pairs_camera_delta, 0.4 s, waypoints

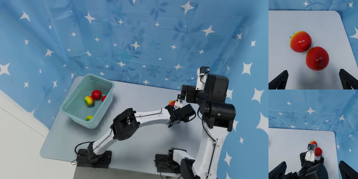R 269 3 680, 7 -26 96, 99 10 -4, 94. L 277 139 957, 32 -6 95, 94 17 -31, 93. Camera 971, 3 -57 -82

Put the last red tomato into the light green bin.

R: position x=+0 y=+0 z=+0 grip=+1 | L: position x=+5 y=+7 z=+9 rotation rx=+0.3 ry=-1.5 rz=-0.8 grip=+1
